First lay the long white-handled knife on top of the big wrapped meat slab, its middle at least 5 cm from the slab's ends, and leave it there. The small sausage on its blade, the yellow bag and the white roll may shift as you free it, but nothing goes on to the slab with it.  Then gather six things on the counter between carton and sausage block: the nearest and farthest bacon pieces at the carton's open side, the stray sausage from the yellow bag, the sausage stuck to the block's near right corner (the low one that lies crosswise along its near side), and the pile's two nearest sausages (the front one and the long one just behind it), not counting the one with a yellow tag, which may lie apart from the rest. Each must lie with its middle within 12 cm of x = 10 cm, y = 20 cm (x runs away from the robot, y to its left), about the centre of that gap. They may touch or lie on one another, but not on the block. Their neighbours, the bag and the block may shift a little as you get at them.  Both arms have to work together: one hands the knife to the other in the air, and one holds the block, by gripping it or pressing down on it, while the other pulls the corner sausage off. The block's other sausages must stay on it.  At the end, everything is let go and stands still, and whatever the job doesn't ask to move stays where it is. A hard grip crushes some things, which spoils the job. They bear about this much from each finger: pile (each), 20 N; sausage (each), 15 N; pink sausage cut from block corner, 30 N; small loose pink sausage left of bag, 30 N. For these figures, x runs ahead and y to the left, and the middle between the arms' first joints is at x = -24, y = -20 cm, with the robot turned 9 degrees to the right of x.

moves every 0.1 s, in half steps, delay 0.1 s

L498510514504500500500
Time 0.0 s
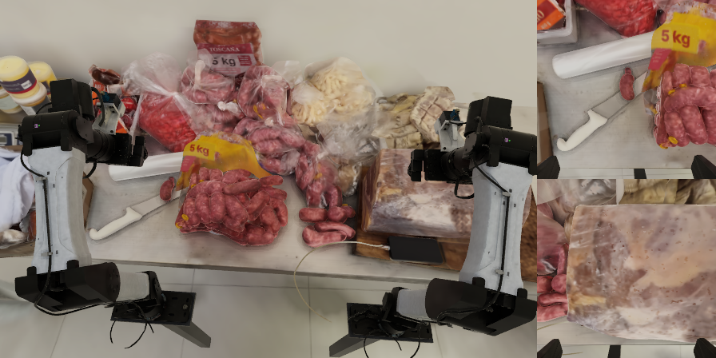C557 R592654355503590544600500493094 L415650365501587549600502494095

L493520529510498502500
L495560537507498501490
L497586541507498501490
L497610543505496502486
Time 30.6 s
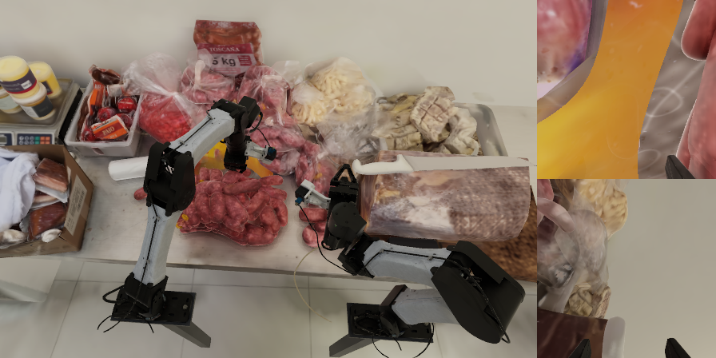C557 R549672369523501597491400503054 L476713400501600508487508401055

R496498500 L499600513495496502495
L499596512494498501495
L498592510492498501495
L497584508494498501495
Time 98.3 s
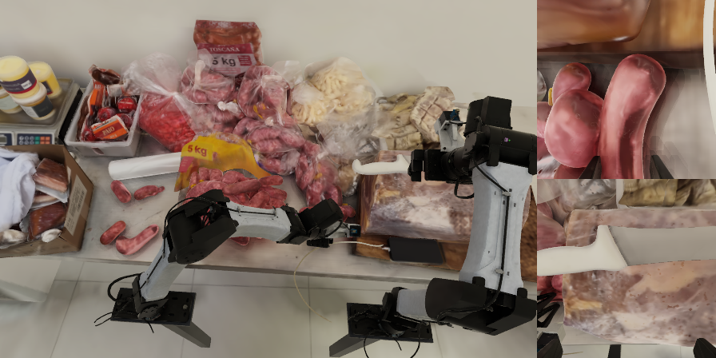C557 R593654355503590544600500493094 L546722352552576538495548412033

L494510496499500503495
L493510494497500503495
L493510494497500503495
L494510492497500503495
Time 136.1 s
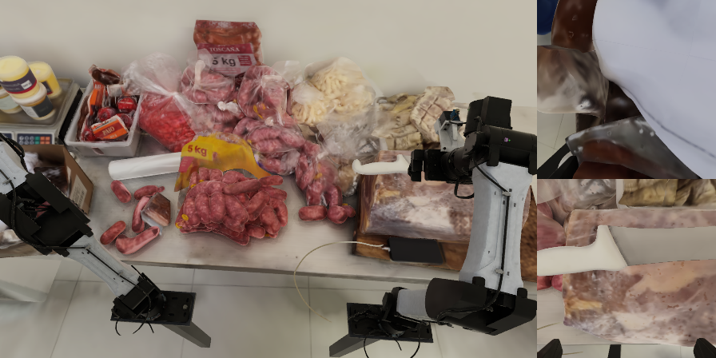C557 R593654355503590544600500493094 L343687344474594479471513595068

L498428490499496518490
L493442490499496518490
L490450492500496520490
L484454494503498521490
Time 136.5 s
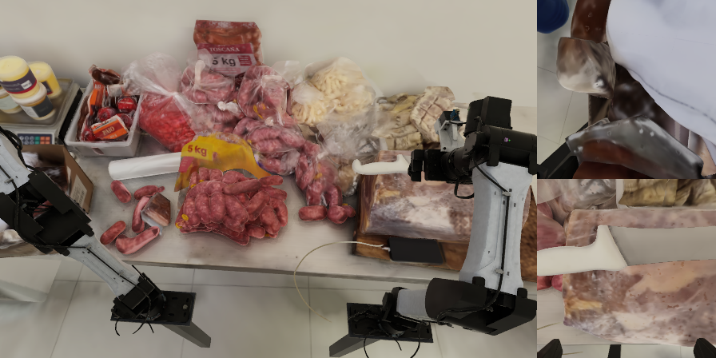C557 R593654355503590544600500493094 L345685343476595478471515595067

L482454495504498523490
L480454496504498523490
L481456497504498523490
L483458497503498521490
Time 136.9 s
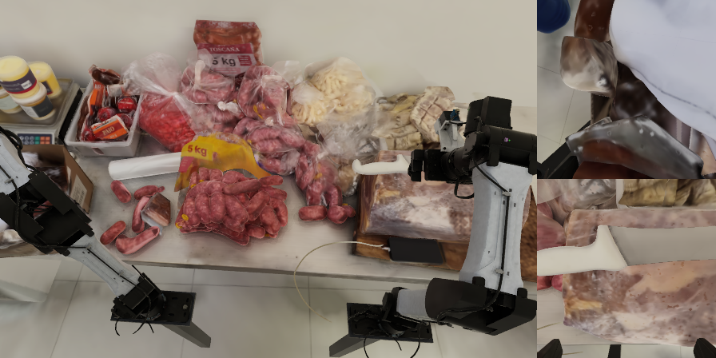C557 R593654355503590544600500493094 L344682343473594478470513595067

L486468498503498516490
L490482498500500509490
L495498498
L497506499
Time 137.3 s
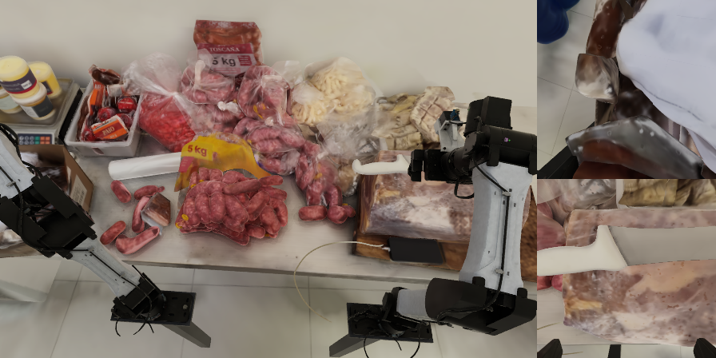C557 R593654355503590544600500493094 L343678343467592479469511594067

L498508501
L501508502
L501508502
L500508500
L500508500
L500508500
L500508500
L500506500
L503506507499514498490
L506506517499530498490
L519504522499550498490
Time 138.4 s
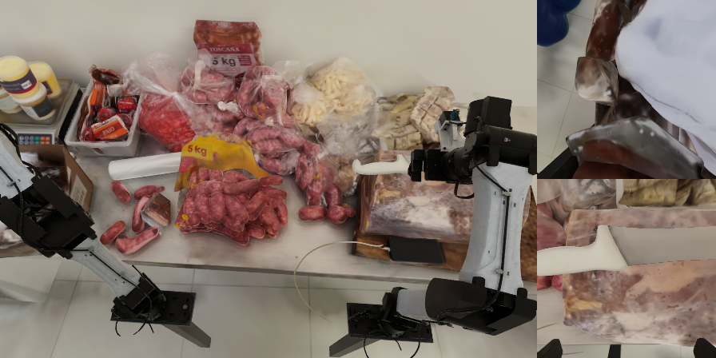C557 R593654355503590544600500493094 L342680344466592479476513596067

L534496526502564499490
L545482528506576499490
L549472531509582500490
L548476533510586502490
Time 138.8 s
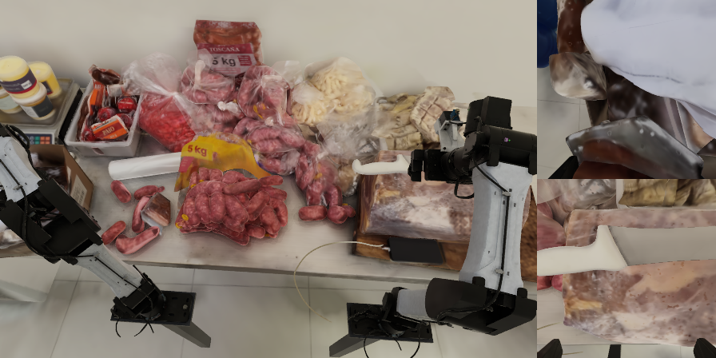C557 R593654355503590544600500493094 L348680345463592489505514599067

L549484535507588501490
L550488539506590499490
L549488541508590499490
L549486541509590500490
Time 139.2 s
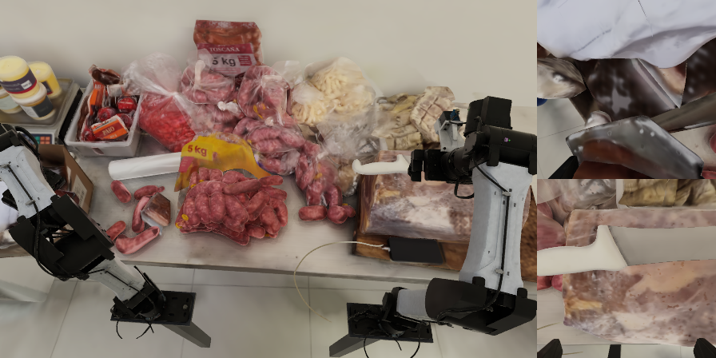C557 R593654355503590544600500493094 L356679348464593506549514586067

L551486540511590500490
L552484542512592501490
L553482544512592501490
L549488546512592501490
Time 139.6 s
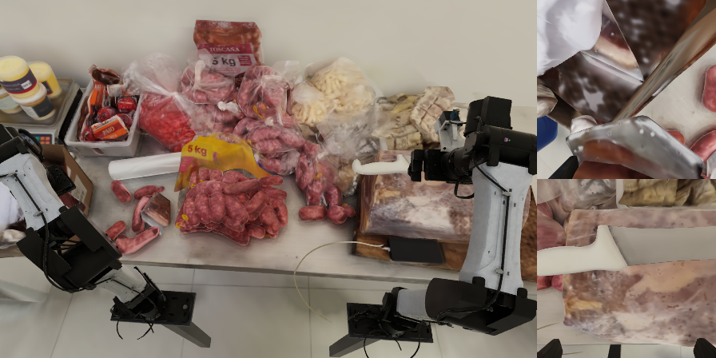C557 R593654355503590544600500493094 L363678351470593519579513560067

L547492547514592502490
L545504546513592501490
L542512545513592501490
L538516544513592501490
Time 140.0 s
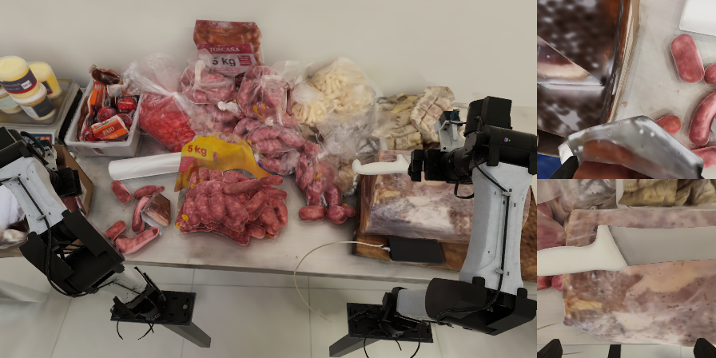C557 R593654355503590544600500493094 L368680355480594528596512527067

L536522545515592500490
L531528545514592498490
L531534543511590495490
L529534544513588494490
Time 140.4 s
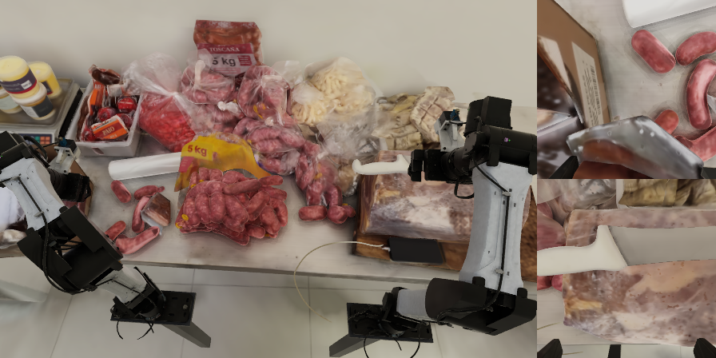C557 R593654355503590544600500493094 L372686359496594534597511480067

L527530545514586496490
L520530554517576499490
L513532562521568502490
L516558565522552501490
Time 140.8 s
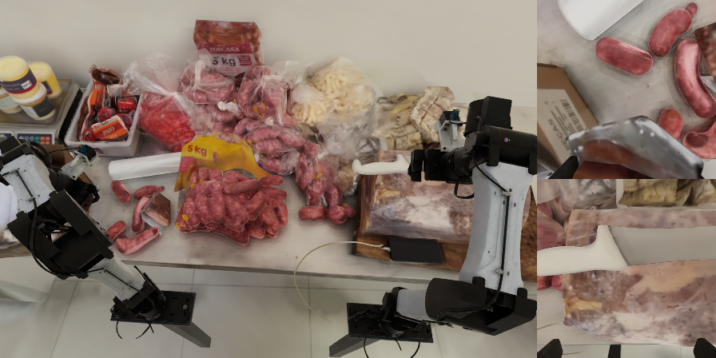C557 R593654355503590544600500493094 L373695363508594532585511449067

L521582565522538499490
L530608548517524494490
L533624533513514490490
L524604524513508490490
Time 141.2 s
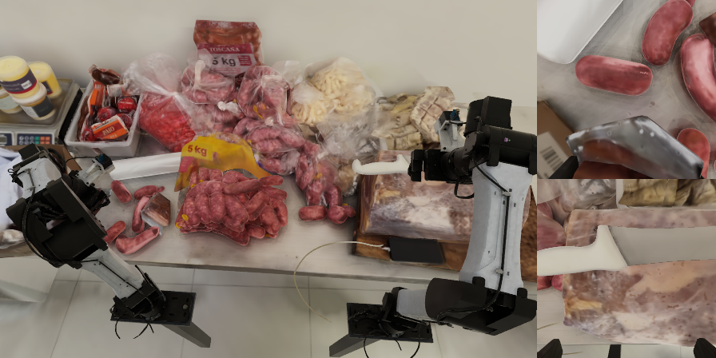C557 R593654355503590544600500493094 L378712367513594531578510438067

L510592522511502491490
L507554521512502492490
L508528518512502492490
L513512514511502491514
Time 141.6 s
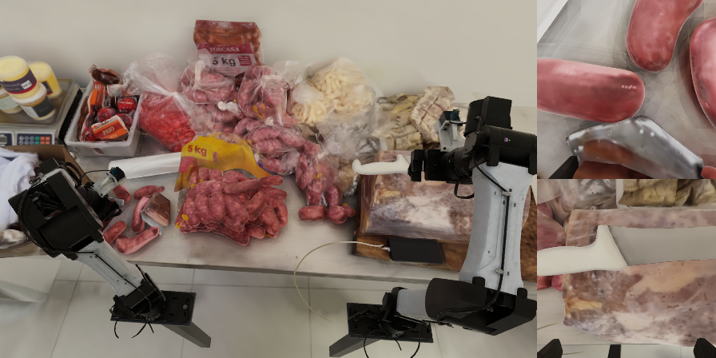C557 R593654355503590544600500493094 L377722368513594532577510438068

L514504511511500491514
L517502508508500490511
L520504504508500488500
L518502505506502489500
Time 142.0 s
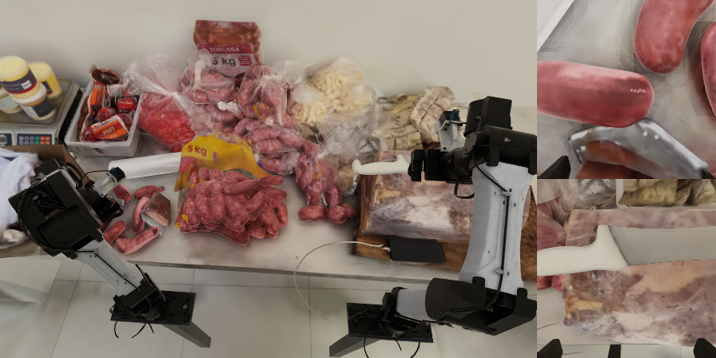C557 R593654355503590544600500493094 L377722369513594533577512438080

L518504505506502489500
L519504503506500489500
L515504500504500489500
L512504497501500493500
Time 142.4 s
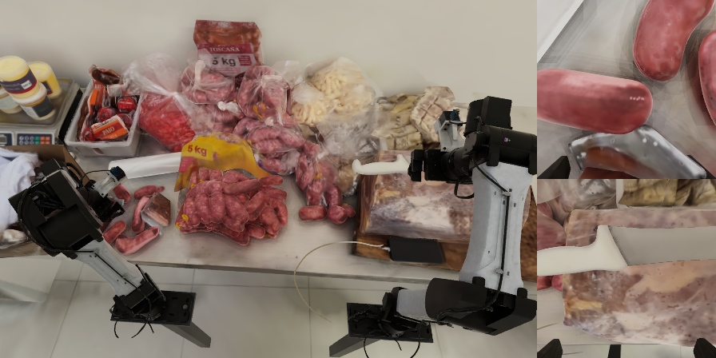C557 R593654355503590544600500493094 L379722369516592535577511437080

L504500500
hold
hold
hold
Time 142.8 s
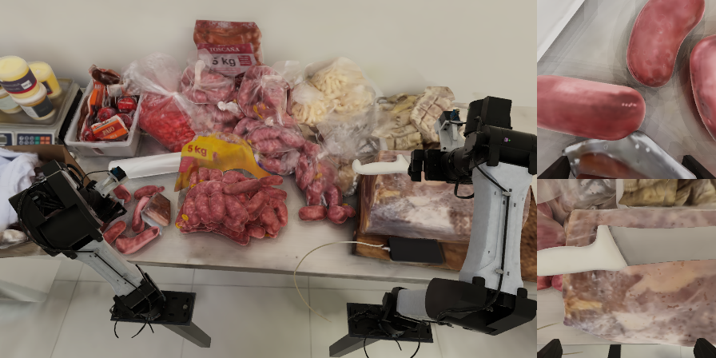C557 R593654355503590544600500493094 L379722370517592536577510437080

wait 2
L507488490494500496500
L513474481490500493500
L510436484490498493500
L504400489494494496500
L503368497497484499500
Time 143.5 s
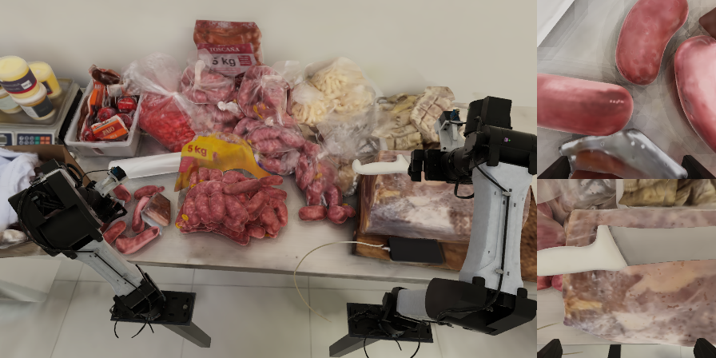C557 R593654355503590544600500493094 L380715368520592533578505438080

L506354499499474503500
L534362489495456498505
L563378478489442496505
L591390468486432493507
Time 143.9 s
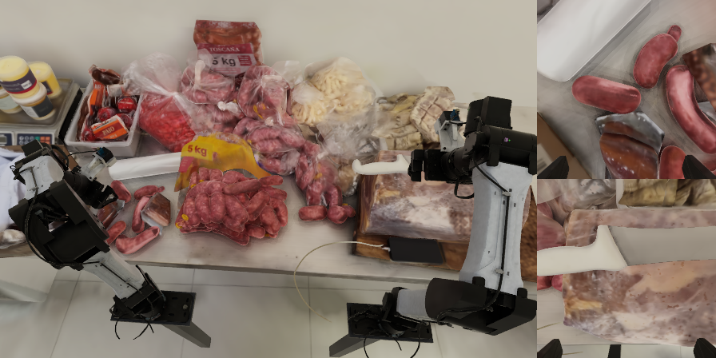C557 R593654355503590544600500493094 L386695368515592536589504454085

L599394466486424493505
L593398469491426495507
L585402475495430498505
L559418484498444501500
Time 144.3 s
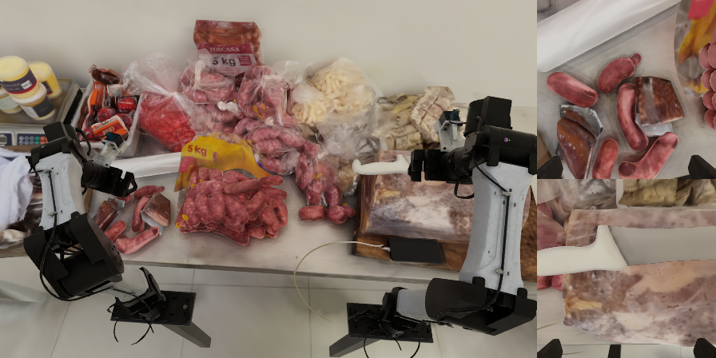C557 R593654355503590544600500493094 L402682365510593535597498477092

L539434489499456503500
L511460491500468504500
L497474493501478506500
L491478495503486507500
